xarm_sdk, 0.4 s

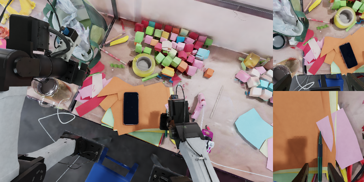R 253 -119 73, 24 8 -97, 26 -97 -2, 35. L 275 266 304, 42 -3 -91, -4 -100 2, 92. Camera 144 1 768, 26 9 -96, 34 -94 0
right.set_servo_cartesian([253.0, -119.2, 72.7, -179.1, -14.4, 14.9])
right.set_gripper_position(326)
left.set_servo_cartesian([275.3, 266.1, 304.0, 178.8, -24.7, -1.8])
left.set_gripper_position(850)

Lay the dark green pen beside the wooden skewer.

right.set_servo_cartesian([243.6, -125.6, 38.4, -179.8, -11.1, 15.1])
right.set_gripper_position(329)
left.set_servo_cartesian([275.3, 266.1, 304.1, 178.8, -24.7, -1.8])
